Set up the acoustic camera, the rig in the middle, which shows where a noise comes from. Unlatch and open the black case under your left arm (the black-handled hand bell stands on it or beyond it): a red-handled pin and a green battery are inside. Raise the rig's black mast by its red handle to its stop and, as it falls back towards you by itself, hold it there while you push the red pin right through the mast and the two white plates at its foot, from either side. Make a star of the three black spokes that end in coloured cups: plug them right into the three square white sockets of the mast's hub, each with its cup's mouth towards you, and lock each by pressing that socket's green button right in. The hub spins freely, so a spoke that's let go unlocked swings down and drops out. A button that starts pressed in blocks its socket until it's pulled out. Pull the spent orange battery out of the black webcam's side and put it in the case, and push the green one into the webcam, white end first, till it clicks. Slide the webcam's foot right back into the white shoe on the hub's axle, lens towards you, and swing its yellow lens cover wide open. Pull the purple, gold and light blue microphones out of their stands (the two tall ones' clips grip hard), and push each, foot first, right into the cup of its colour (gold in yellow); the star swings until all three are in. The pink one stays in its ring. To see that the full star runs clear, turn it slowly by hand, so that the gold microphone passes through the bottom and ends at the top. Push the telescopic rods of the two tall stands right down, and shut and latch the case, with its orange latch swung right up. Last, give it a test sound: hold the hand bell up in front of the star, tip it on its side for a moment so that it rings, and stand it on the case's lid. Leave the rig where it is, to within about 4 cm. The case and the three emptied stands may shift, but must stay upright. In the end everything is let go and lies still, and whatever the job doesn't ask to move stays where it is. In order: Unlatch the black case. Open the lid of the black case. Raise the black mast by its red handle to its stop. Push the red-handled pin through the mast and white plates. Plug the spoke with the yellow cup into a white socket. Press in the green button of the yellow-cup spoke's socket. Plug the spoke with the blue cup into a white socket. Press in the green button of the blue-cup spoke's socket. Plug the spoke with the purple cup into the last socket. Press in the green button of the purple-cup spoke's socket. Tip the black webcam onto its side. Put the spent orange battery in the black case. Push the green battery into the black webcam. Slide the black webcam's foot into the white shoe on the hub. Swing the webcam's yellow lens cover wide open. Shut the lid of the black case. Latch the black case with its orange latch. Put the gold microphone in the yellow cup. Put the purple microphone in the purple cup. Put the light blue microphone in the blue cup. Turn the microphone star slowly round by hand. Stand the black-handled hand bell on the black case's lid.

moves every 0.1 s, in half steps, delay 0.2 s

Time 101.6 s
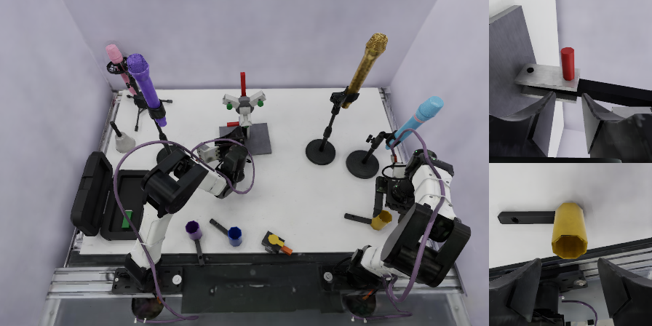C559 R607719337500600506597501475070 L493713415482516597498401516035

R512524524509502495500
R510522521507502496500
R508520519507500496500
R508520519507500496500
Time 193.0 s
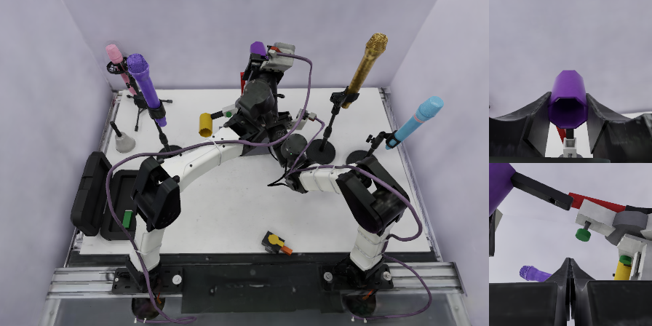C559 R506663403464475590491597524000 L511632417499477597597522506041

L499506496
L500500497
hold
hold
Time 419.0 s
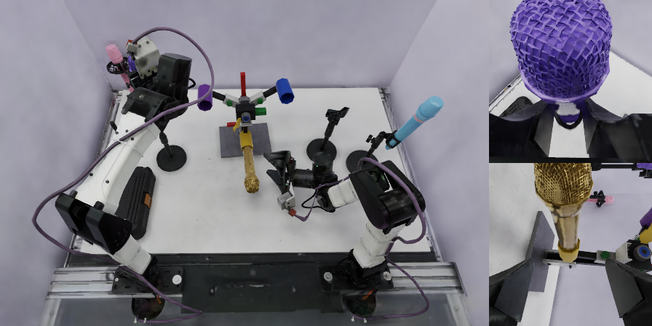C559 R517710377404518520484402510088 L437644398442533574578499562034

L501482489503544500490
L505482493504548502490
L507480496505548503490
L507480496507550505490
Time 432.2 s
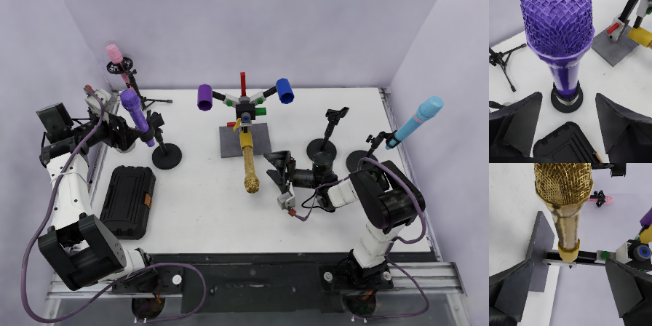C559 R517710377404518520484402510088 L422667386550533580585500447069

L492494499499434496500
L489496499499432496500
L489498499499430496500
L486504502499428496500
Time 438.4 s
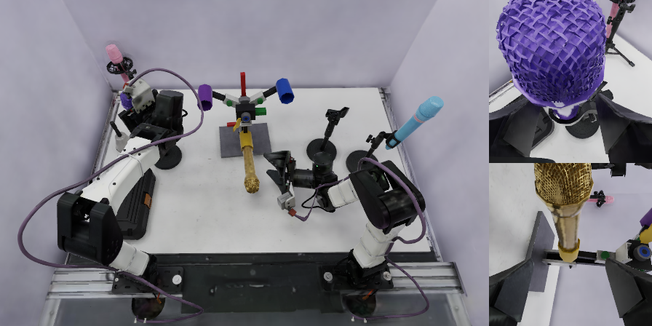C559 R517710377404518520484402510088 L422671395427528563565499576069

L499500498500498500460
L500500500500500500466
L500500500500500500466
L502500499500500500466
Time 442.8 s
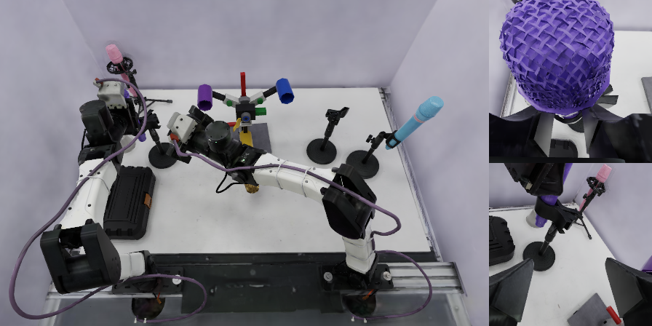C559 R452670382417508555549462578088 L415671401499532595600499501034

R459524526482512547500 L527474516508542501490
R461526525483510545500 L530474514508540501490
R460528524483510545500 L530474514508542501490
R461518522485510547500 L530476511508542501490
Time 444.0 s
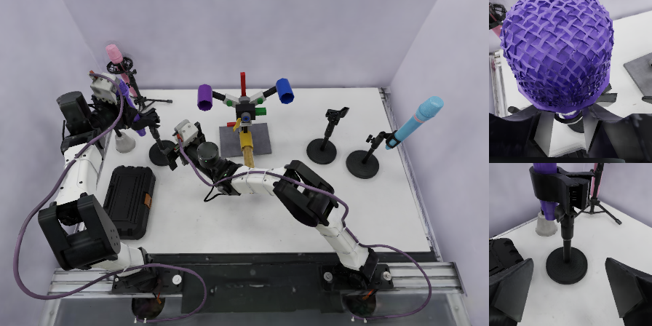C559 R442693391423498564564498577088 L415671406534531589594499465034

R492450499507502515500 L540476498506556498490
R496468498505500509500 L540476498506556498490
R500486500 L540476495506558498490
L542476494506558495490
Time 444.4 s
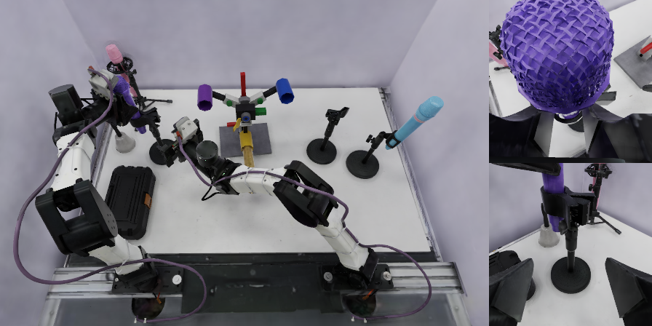C559 R440687391424491565565500576088 L416671409549532581586499448034

L542476491506558495490
L541476486505556493490
L540482482505546493490
L537488476506536492490
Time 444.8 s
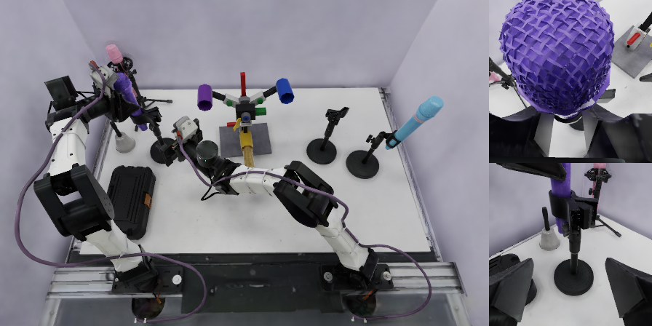C559 R440687391424491565565500576088 L417671412564533569574500432034

L535494473505528490490
L532502479502524490490
L529508481499520490490
L524508485498516488490
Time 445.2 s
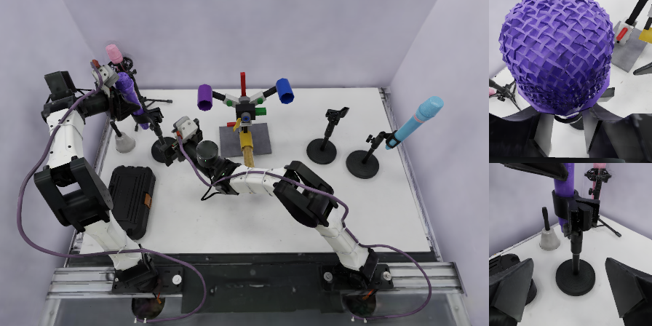C559 R440687391424491565565500576088 L418671411571531563566503425034

L524508485497514490490
L521508485495512488490
L520508486494512490490
L520508486494512490490
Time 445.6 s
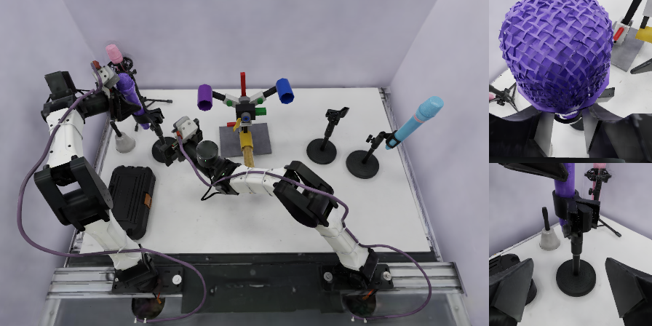C559 R440687391424491565565500576088 L419671411572530562564504423034

L520508486494510490490
L518510487494508490490
L514508488494506492490
L512508490494504492490
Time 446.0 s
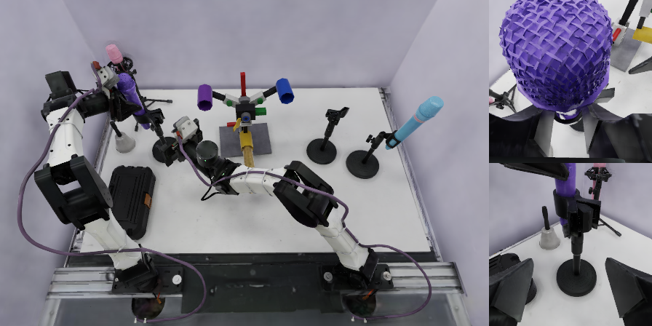C559 R440687390424491565565500576088 L420670410575529560562504421034

L508508491492502494490
R500496500 L503508495493500495490
R500496500 L500508497495498497490
L499508498
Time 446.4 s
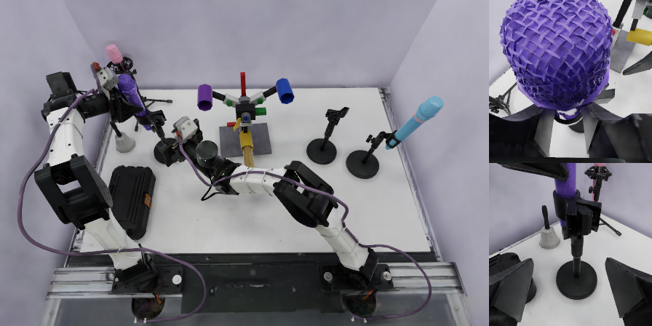C559 R440687390424491565565500576088 L421670409577527558560502420034

L500508500
L499508498
L499508498
L499506498
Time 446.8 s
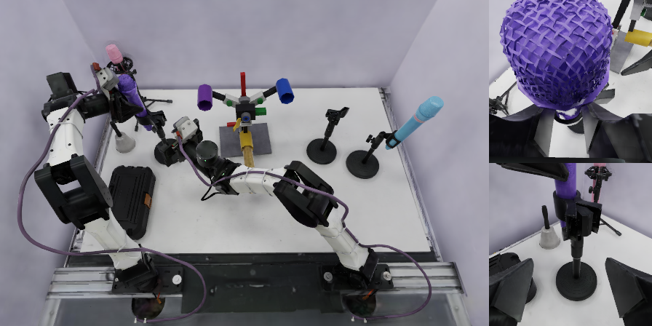C559 R440687390424491565565500576088 L421670409577527558559502420034

L499506498
L499506498
L497506497
L497506497
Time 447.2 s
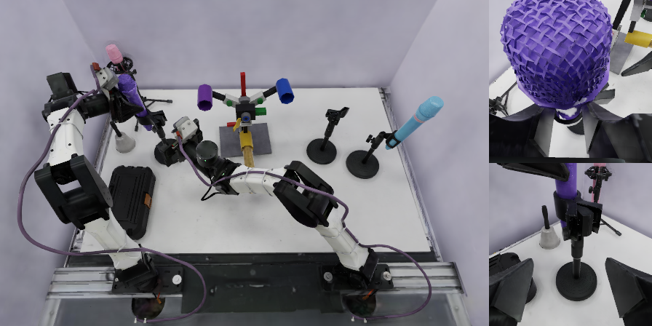C559 R440687390424491565565500576088 L421671409577526558560501420034

R493494519501494502500 L497506497
R484492537503488503500 L500506497
R476494552503484503500 L500506497
R475520560502482499500 L499506498
R479570549495486491500 L497506497
R474600538490484485500 L497506497
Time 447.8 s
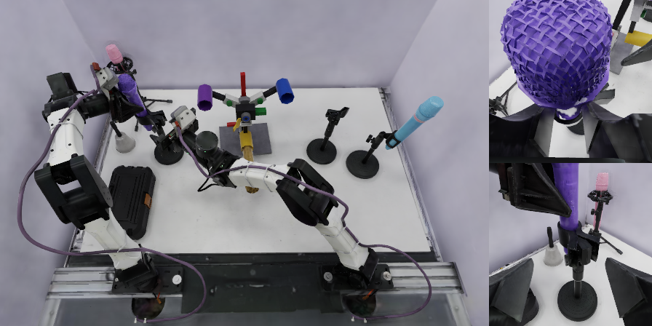C559 R438672396423480560561500579088 L421671409577526558560501420034

R471600525489484483500 L497506497
R470580523491482486500 L500506497
R478568521492486491500 L500506497
R485568523492490491500 L500506497
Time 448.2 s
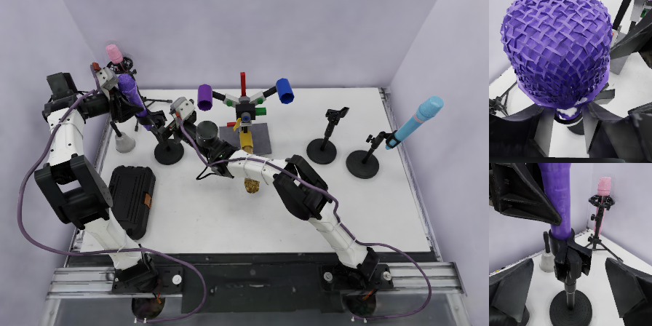C559 R434676400418482555556498583088 L421671409577526558560501420034

R485574523491492489500 L497506497
R482578523491492489500 L497506497
R482580523489490491500 L497506497
R484580524489492491500 L497506497
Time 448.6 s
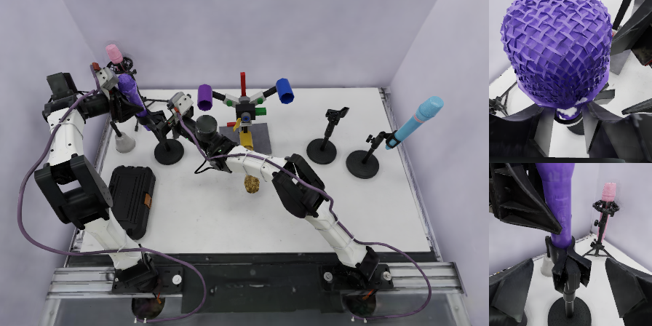C559 R433675402416480551553497585088 L421671410577526558560501420034

R487580522488492489500 L497506497
R491580518488496489500 L497506497
R493580511488496489500 L499506496
R495578510489498491500 L500506497
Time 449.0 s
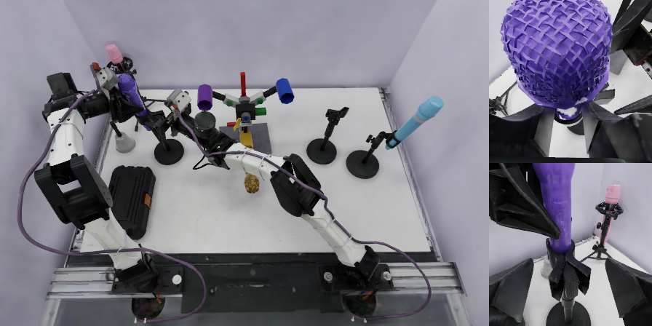C559 R431675404415481549550497586088 L421671410577526558560501420034

R495576510489498491500 L500506497
R495576510489498491500 L499506496
R495570510491500492500 L497506497
R499550508494500492500 L497506497
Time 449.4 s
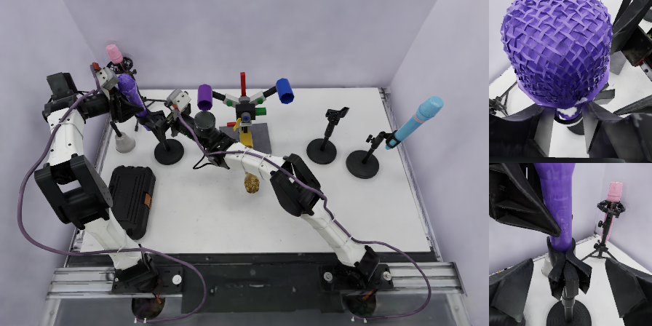C559 R431678404414483548549498587088 L421671410577526558560501420034

R502520506 L497506497
R501494502 L499506496
R502482499 L499506496
R500482497 L500506497
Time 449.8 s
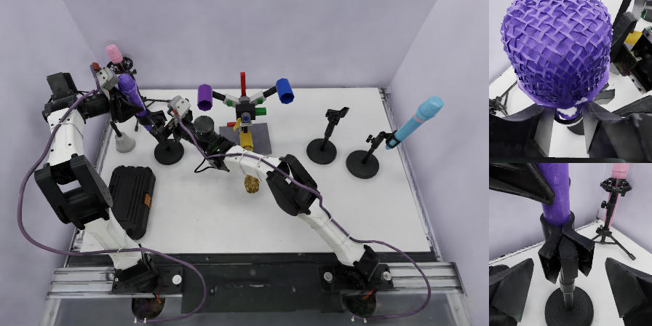C559 R431687406414488549549499587088 L421671410577526558560501420034

R500484497 L500506497
R500484497 L499506496
R500484497 L497506497
R500484497 L497506497
R500484497 L499506496
R500486497 L499506496
R500486497 L497506497
R500486497503500503460 L499506496
R500486497503500503460 L500506497
R500486497503500503460 L500506497
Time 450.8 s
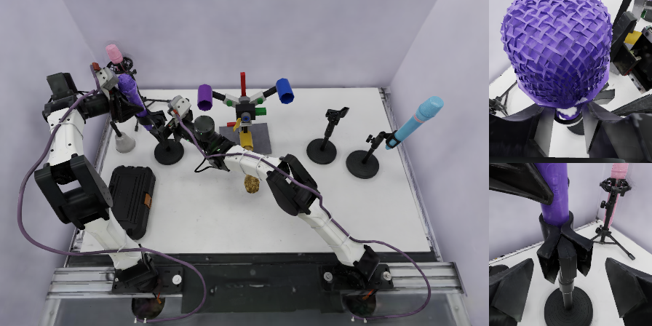C559 R431687406414488549549499587079 L421671410577526558560501420034

R503486503503502503460 L500504497
R501488502503502503460 L497504497
R501488502503502503460 L497504497
R501488502 L497504497
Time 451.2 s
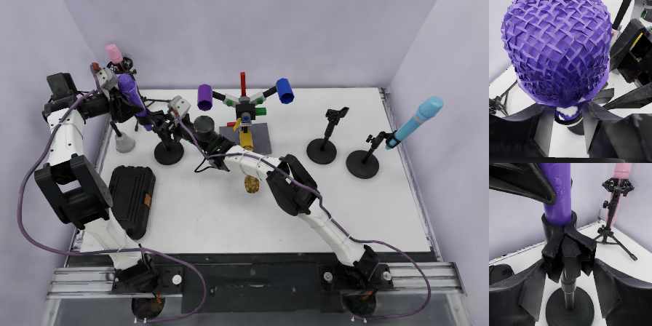C559 R431687405413489548548500588056 L421671409577526558560501420034

R501488502 L497504497
R503488503 L497504497
R501488502 L497504497
R501488502 L499504496
R501488502 L500504497
R501490502 L500504497
R501490502 L497504497
R501490502 L497504497
R501490502 L497504497
R503490503 L500504497
R503490503 L497504497
R501490502 L497504497
R501490502 L497504497
R501490502 L500504497
R501490502501500502515 L500504497
R501492502501500502515 L497504497
R501490502501500502514 L497504497
R499506498 L497504497
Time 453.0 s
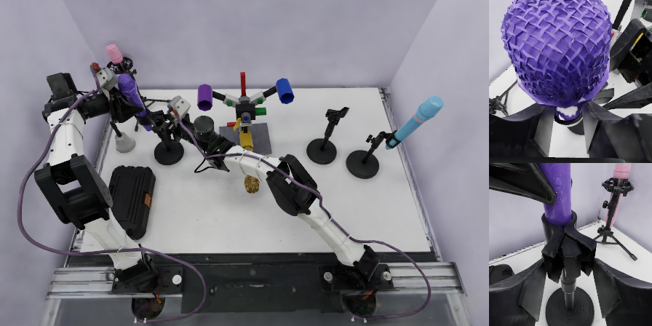C559 R431685406414486549550499587068 L421671409577526558560501420034

R496534495494496490500 L500504497
R493554498491496486500 L497504497
R493556498491496486500 L499504498
R495550497490496488500 L497504497
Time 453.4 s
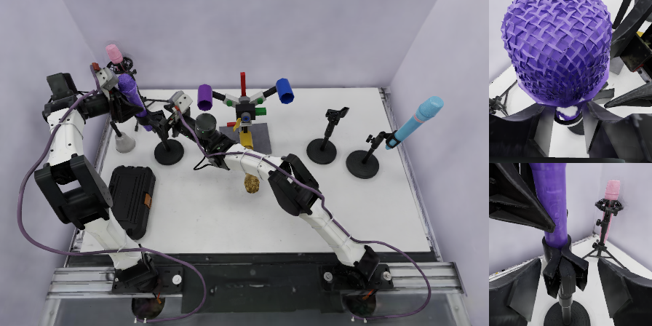C559 R432678406415480549551498586070 L421671409577526558560501420034

R496540498490496488500 L499504498
R497530497492496491500 L497504497
R500518497494496492500 L500504497
R500512497496498495500 L497504497
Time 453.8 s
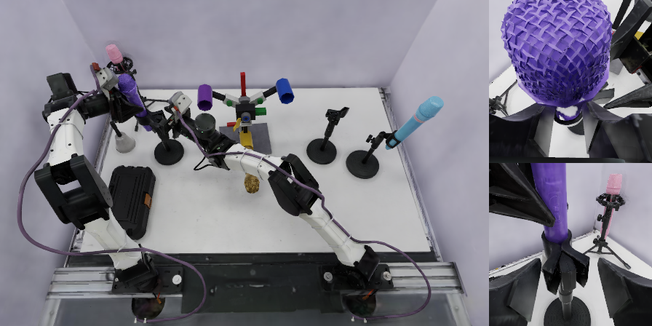C559 R431681405415484549550499586070 L421671409577526558560501420034

R500508497 L497504497
R502506499 L497504497
R502506499 L500504497
R502506499 L500504497
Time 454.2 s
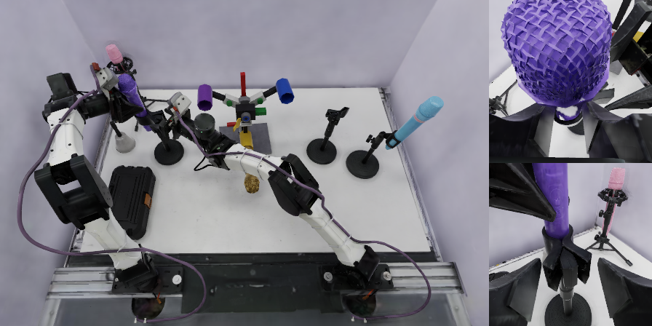C559 R431682405414485549550499587070 L421671409577526558560501420034

R502504499 L499504498
L497504497
L497504497
L497504497
L499504498
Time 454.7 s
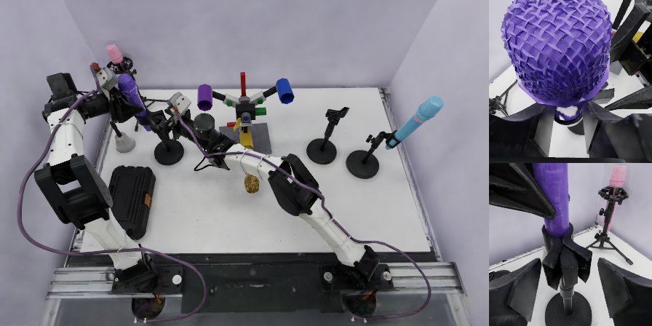C559 R431683405414486549550499587070 L421671409577526558560501420034

L500504497
L500504497
L497504497
R501504502 L497504497
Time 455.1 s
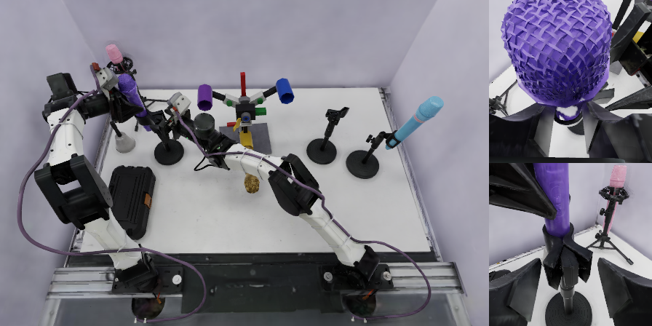C559 R431682405414486549549499587070 L421671409577526558560501420034

R500506503 L497504497
R498506501 L497504497
R498504501 L497504497
L499504498
R498504501 L500504497
R498504501500500500460 L500504497
R498504501500500500460 L497504497
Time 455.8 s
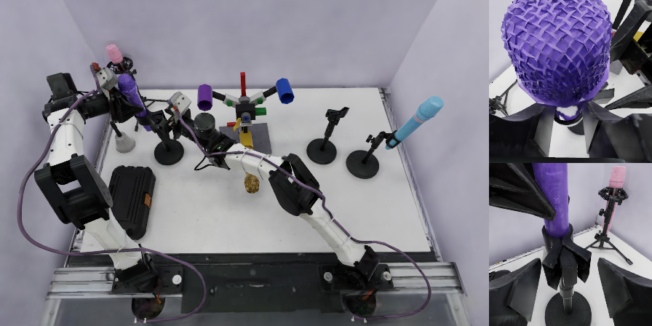C559 R431682405414486549549499587070 L421671409577526558560501420034

R500504500500500500460 L497504497
R494504492497498500462
R495504494498498501463
R496502495498500501463 L503502497
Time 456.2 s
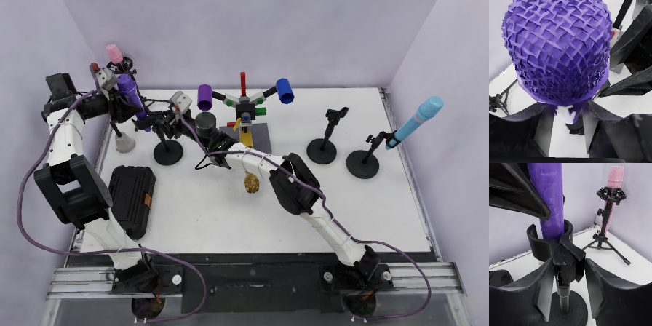C559 R432682406414486549550499587037 L420671409577527558561501420034

R499502498497500500464 L503502497
L503502497
R499504498500500500466 L503502497
R499502498500500500468 L504502499
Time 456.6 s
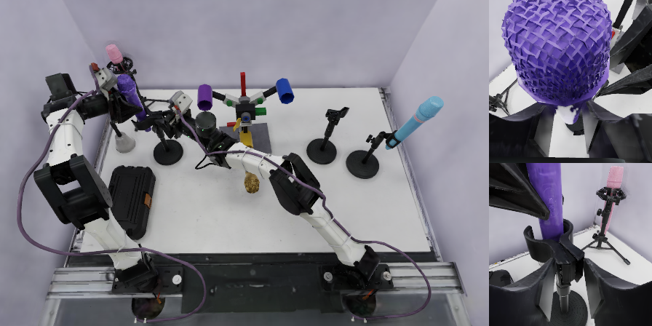C559 R432682406414486549550499587033 L420671409576527559561501421034

R499504498500500500468 L504502499
R499502498500500500468 L506502498
R499502498 L504502499
R497502497 L504502499
R497502497 L504502499
R497502497 L504502499
R497502497 L504502499
L504502499
R497502497 L504502499
L504502499
R499510498 L503490497
R499518498 L502480499
R500526500 L499470498
R500532500 L498462501
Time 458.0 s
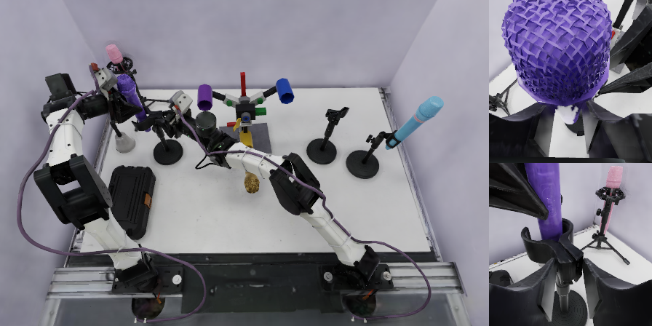C559 R432682406414486549550499587032 L420671409576527559561500421034

R500534500499500498471 L501458504506504500490
R500532500499500498474 L498454507511506501490
R500534503497502497474 L496450508516506500490
R500534503497502497474 L492448509516506500490
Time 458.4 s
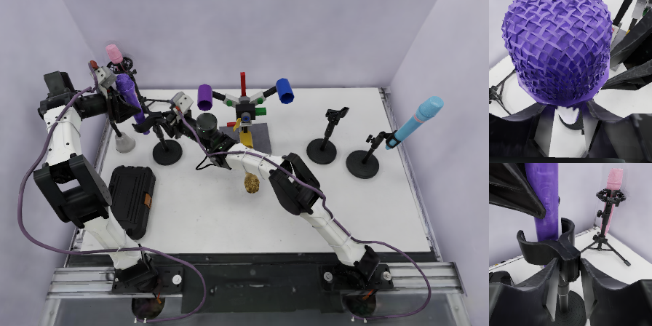C559 R432682406414484549550499587027 L419671408575531558563494422034

R501532504 L491446511518506500490
R501534504 L488444510520506502490
R501532504496502495490 L488442510523506502490
R500532506496502495490 L489442512524506503490
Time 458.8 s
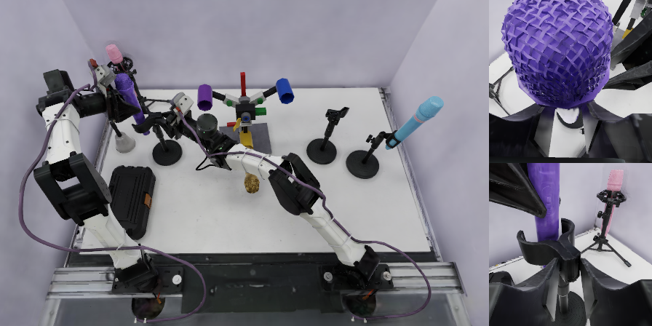C559 R432682406414483548549499587027 L419671408576532557562491422034

R501530507496502495490 L492442512527506504490
R501530507496502495490 L493442514527506504490
R501530507495502494490 L493442514527506504490
R501530507495502494490 L494444515527506504490
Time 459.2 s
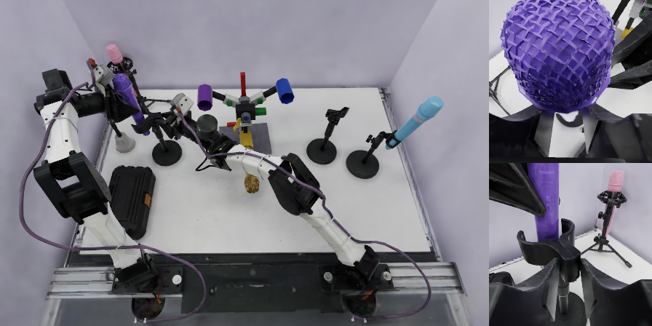C559 R432682405414483548549499587027 L418671408576533556562490422034

R501530507496502493490 L496444514527506504490
R502528506496502493490 L498446513527506504490
R502528506496502493490 L496448511527506504490
R502528506495502491490 L498458510522504505490
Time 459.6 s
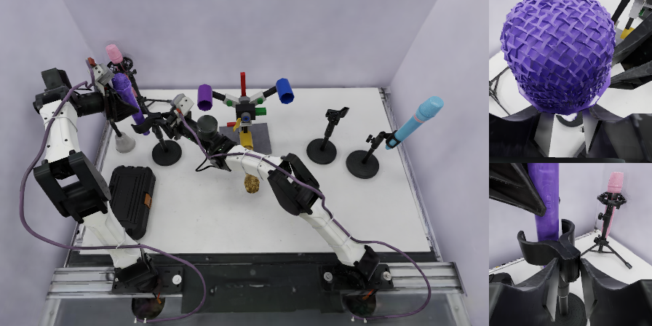C559 R432682405414481548549499587027 L418670408576532556562490422034

R501526504495502491490 L501482507514502504490
R501526504496500493490 L503496503507500505490
R500524503495500494490
R500522503495500494490 L505506496
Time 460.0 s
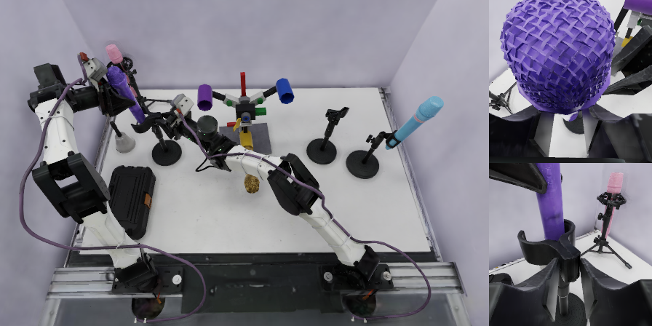C559 R432682405415481548550499587027 L417664410577526558560498420034

R497522500495500494490 L506506495
R497522500495500494490 L502508496
R498522501495500494490 L499506498
R500520503495500494490 L497508500
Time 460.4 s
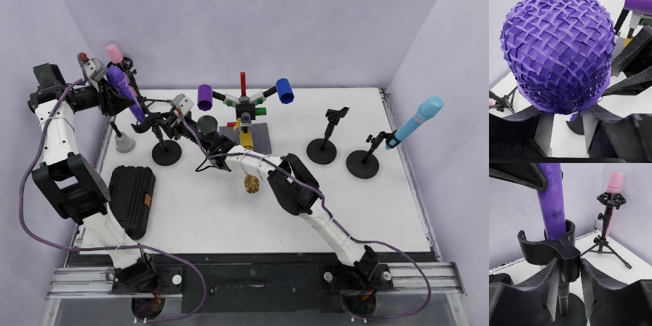C559 R432682405415482548550499587027 L417663410577526558560500420034

R501520502496500495490 L498508501
R500520500496500495490 L498508501
R499520498496500495490 L497508500
R499520498496500495490 L497506500
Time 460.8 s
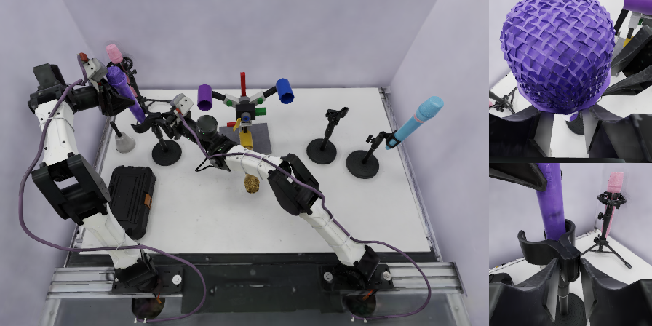C559 R432682405414482549550499587027 L417664410577526558560499420034

R500520500496500495490 L497506500
R500520500496500495490
R500520500
R500520500496500495490
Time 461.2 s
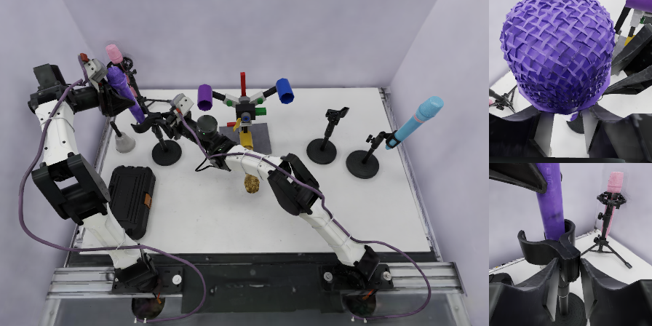C559 R432682405414482549550499587027 L417664410577527559561499421034

R500514500 L502476499499494498490
R500508500 L503450497499488498490
R500504500496500495490 L505432496500484500490
R500502500496500495490 L504422499503482500490
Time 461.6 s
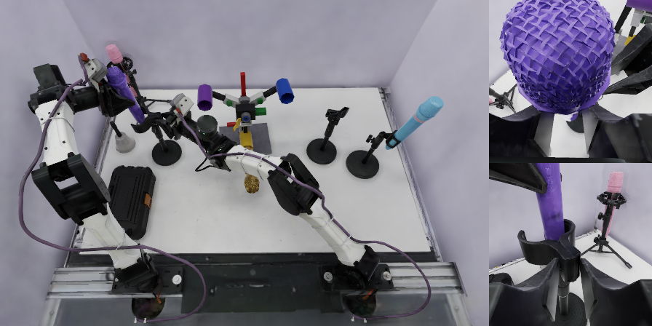C559 R432682405414482549550499587027 L416664410576528560563497422034

R500500500 L504426502504484502490
L504450507503488500490
R500496497 L502460512503490500490
R500494497 L500462513504492502490
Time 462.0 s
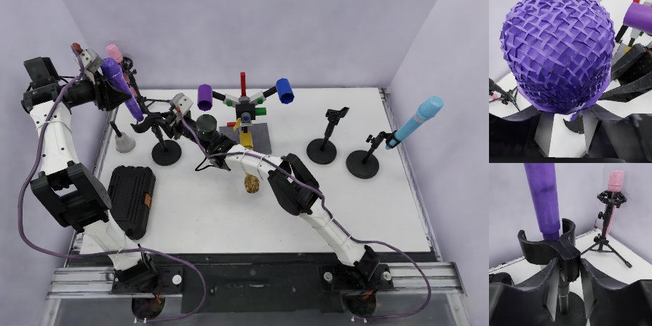C559 R432682406414483549550499587027 L417654408571528565568497427034

R502494499 L501456510505492503490
R502492499 L501450510508492504490
R502492499 L501450507510494505490
R500490497 L502450506510494505490
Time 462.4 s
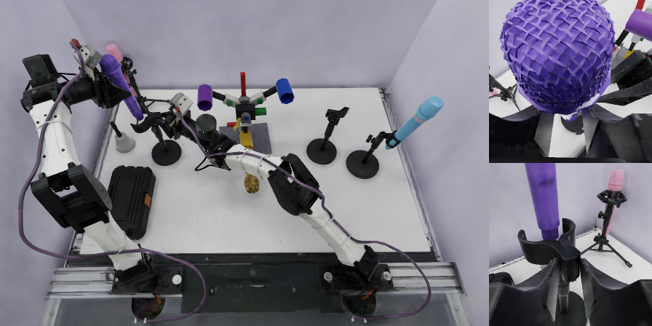C559 R432682406414484549550499587027 L417653409568529567571494430034

R502488499 L502450506510494505490
R502488499 L504456505508494504490
R502488499 L504462505508496504490
R503488497 L502466506508498504490
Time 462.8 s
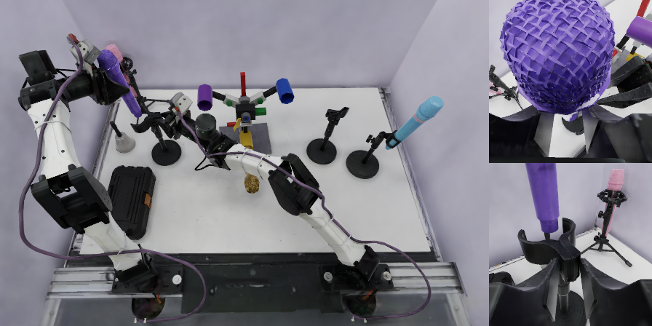C559 R432682406414484549550499587027 L417650409566529569573494432034

R503488497 L501470507511500504490
R503488497 L502472509511500504490
R503488497 L502476509508500504490
R503490497 L501476507508500504490
